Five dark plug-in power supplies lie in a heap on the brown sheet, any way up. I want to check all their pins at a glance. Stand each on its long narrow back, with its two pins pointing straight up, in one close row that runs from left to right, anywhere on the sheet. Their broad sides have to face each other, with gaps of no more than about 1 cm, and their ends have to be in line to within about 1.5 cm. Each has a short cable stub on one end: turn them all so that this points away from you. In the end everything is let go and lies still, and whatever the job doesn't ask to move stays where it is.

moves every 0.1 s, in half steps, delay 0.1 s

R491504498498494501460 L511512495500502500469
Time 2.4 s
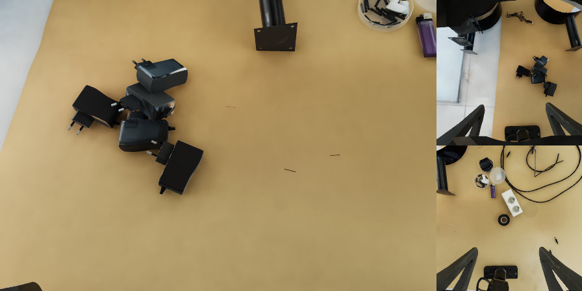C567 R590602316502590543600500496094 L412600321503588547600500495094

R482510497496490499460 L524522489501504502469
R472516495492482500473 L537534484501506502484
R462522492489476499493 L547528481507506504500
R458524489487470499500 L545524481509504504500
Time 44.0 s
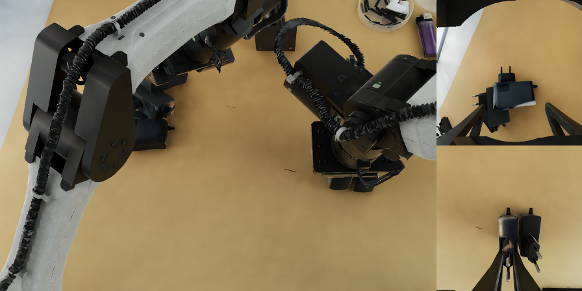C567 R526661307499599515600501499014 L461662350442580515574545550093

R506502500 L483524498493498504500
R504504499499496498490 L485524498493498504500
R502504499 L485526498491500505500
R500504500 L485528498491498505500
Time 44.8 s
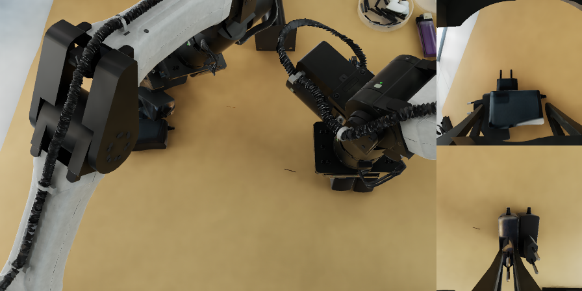C567 R526661307500599515600501498014 L457667350439579510572549550093

R501504502 L497506497
R501504502 L497506497
L497506497
R497500503 L497506497
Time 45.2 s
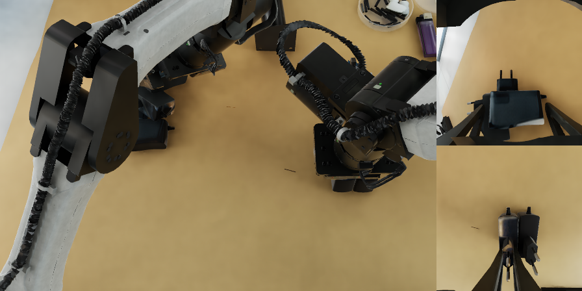C567 R527662306500599514600500500014 L457667350439579510572549550093

R497500505 L497506497
L498506499
hold
hold
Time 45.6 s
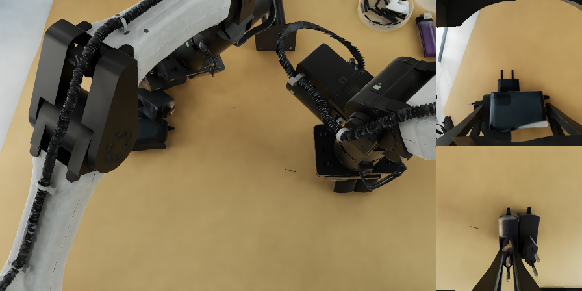C567 R527662306500599514600500501014 L456667349439579509571550549093

hold
hold
L502502501
hold
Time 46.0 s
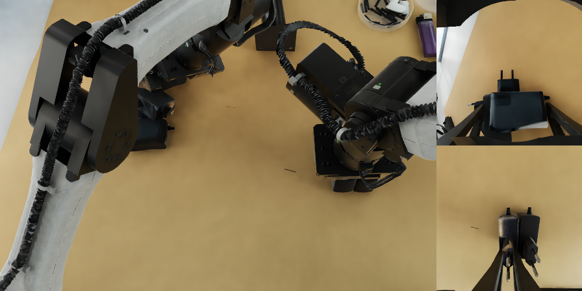C567 R527662306500599514600500501014 L456667349439579509572550549093

hold
hold
hold
hold
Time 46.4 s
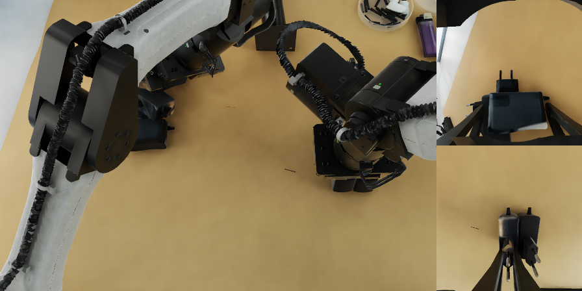C567 R527662306500599514600500501014 L456668350439579509572550549093

R500500500499502498516 L502498499500500500495
R500498500499502498516 L502498499500500500495
R500498500499500498513 L502498499500500500492
L502498499500500500492
R499496502 L502498499500500500492
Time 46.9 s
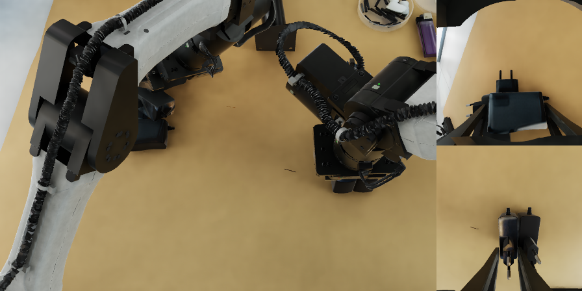C567 R527662306500599514600500501029 L456668350439579509572550549082

R497496503 L502498499500500500492
R497496503 L502498499500500500492
R497496503 L502498499500500500492
R499496502 L502498499500500500495
